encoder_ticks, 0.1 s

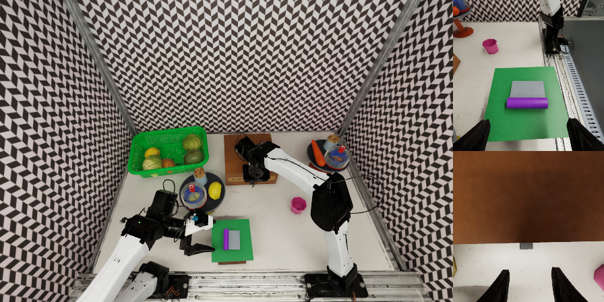R joints 38 120 106 -64 9 35, 372 -48 114, 24 -2 -97, 2 -100 2, 44. L joints -20 46 37 -51 55 55, 119 118 192, -1 -87 -49, -100 1 0, 81. Camera -111 55 892, 63 1 -77, 0 -100 -2
2477,3413,3251,1316,2147,2449,44,1819,2567,2473,1469,2673,2673,81

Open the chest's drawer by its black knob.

2472,3429,3199,1409,2142,2438,44,1819,2567,2473,1469,2673,2673,81
